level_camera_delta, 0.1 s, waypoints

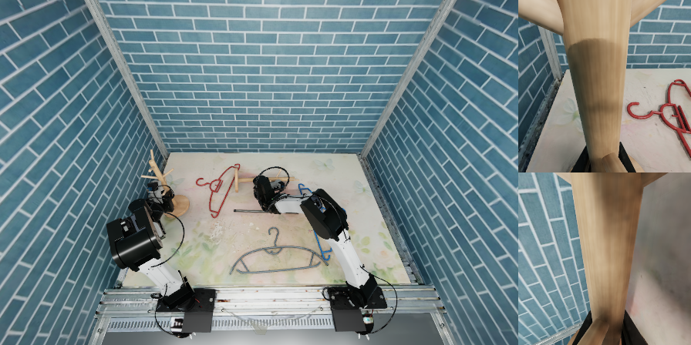R 10 831 637, -20 40 89, 0 91 -41, 21. L -387 770 517, 8 22 97, 100 -6 -7, 21. Camera 892, 1 77 64, 100 -2 0

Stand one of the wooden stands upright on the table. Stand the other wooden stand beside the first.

R498470503504499505479 L498469503510501507479
